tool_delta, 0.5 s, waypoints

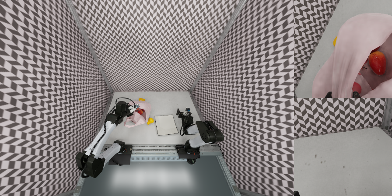R 385 778 461, 14 15 98, 99 7 -15, 92. L -133 645 409, 35 57 74, 45 59 -67, 19. Camera 900, 0 78 63, 100 0 0

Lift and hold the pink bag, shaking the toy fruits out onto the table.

R500500500 L543489427519520498481
